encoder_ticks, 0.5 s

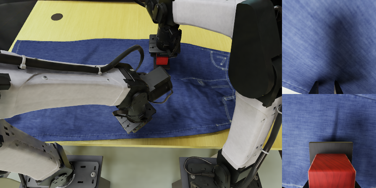R joints 26 112 87 -49 9 25, 400 -66 84, 30 -2 -95, 0 -100 2, 43. L joints -55 89 49 -45 0 -94, 151 16 31, 6 -7 -100, 63 -77 9, 21. Camera -55 3 558, 52 1 -86, 2 -100 0
2338,3326,3038,1485,2149,2327,43,1428,3063,2601,1538,2048,980,21

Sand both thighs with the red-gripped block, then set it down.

2233,3392,3103,1524,2125,2218,0,1437,3011,2650,1449,2044,998,92
